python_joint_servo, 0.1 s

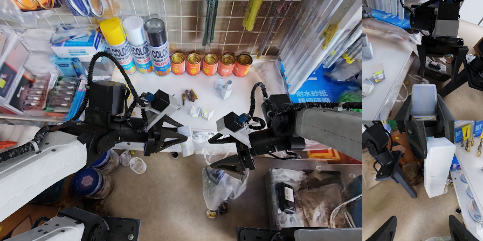R joints 5 94 44 -49 -66 -84, 207 -60 85, -14 90 -41, 97 3 -25, 70. L joints -12 74 31 -4 62 28, 236 26 133, 12 -93 -34, -95 -21 24, 29. Camera 56 0 549, 46 6 -89, 7 -100 -3
right.servo_j([0.082, 1.646, 0.767, -0.853, -1.149, -1.464])
right.gripper.move(0.070)
left.servo_j([-0.217, 1.299, 0.549, -0.065, 1.081, 0.497])
left.gripper.move(0.029)

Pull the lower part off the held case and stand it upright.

right.servo_j([0.082, 1.621, 0.755, -0.925, -1.193, -1.480])
left.servo_j([-0.239, 1.305, 0.502, -0.052, 1.185, 0.513])
left.gripper.move(0.000)
